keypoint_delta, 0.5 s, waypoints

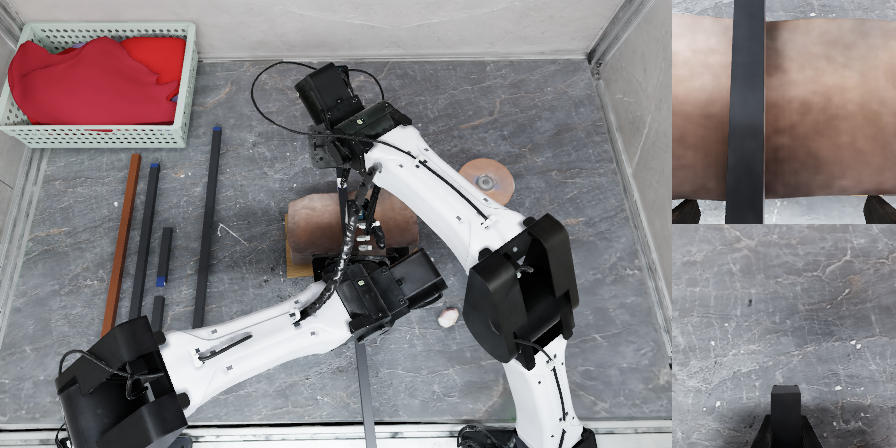R 3 675 413, -9 86 50, 99 5 10, 14. L 36 701 223, -5 78 63, 100 -2 10, 94. Camera 781, 0 93 37, 100 0 0

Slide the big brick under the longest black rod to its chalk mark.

R500503500512501501485500499 L495503527484485521495489508
